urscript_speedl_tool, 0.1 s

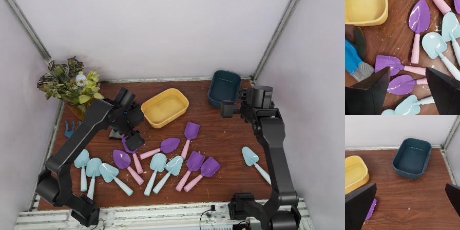R 274 662 473, -2 62 79, 100 1 1, 86. L -151 742 385, 24 95 19, 54 3 -84, 43. Camera 967, 1 84 53, 100 -1 0

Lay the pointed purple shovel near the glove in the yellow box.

speedl(in_tool([0.000, 0.000, 0.000, 0.00, 0.00, 0.00]), a=5) # right
rq_move(0) # right
speedl(in_tool([-0.013, 0.082, 0.279, -0.18, -0.11, 0.34]), a=5) # left
rq_move(125) # left
